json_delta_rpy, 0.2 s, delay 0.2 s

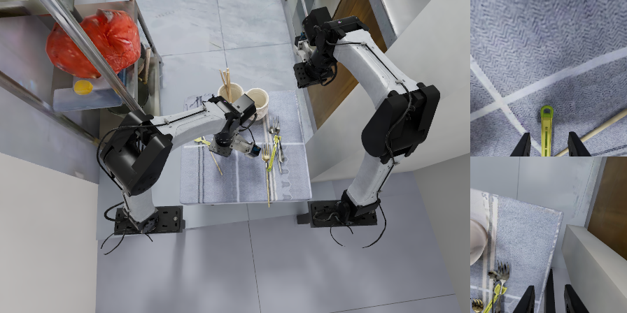R 400 -199 137, 14 3 -99, 26 -97 0, 28. L 227 64 29, -2 3 -100, -92 40 3, 34. Camera -43 43 804, 30 -2 -96, -4 -100 1

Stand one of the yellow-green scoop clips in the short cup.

{"right": {"grip": 0.31}, "left": {"position": {"x": -0.3, "y": -0.2, "z": -5.9}, "grip": 0.35}}
